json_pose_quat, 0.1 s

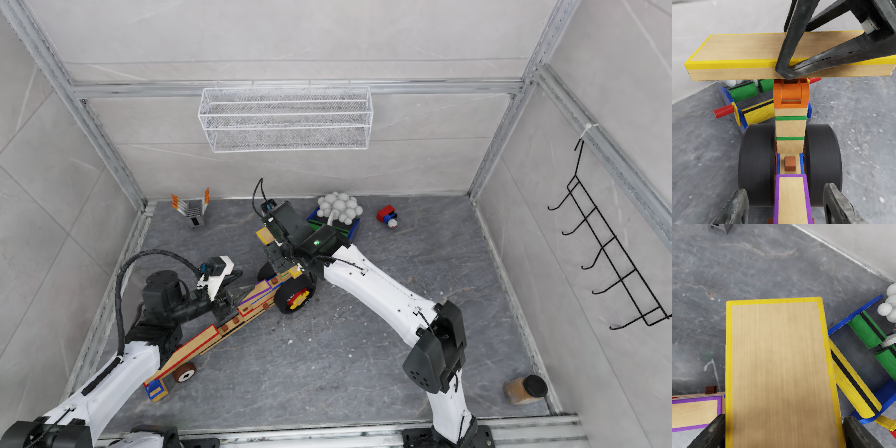R 396 54 229, 59 29 -75, 53 -84 8, 65. L 330 153 184, 59 -75 -29, -78 -62 2, 45. Camera -67 -30 912, 61 -4 -79, -5 -100 2
{"right": {"position": [0.396, 0.054, 0.229], "rotation": [0.059, -0.895, -0.274, -0.346], "gripper": 0.065}, "left": {"position": [0.330, 0.153, 0.184], "rotation": [0.264, 0.726, -0.345, 0.533], "gripper": 0.045}}

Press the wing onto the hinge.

{"right": {"position": [0.395, 0.052, 0.233], "rotation": [0.061, -0.893, -0.272, -0.352], "gripper": 0.025}, "left": {"position": [0.331, 0.153, 0.184], "rotation": [0.264, 0.725, -0.346, 0.534], "gripper": 0.046}}
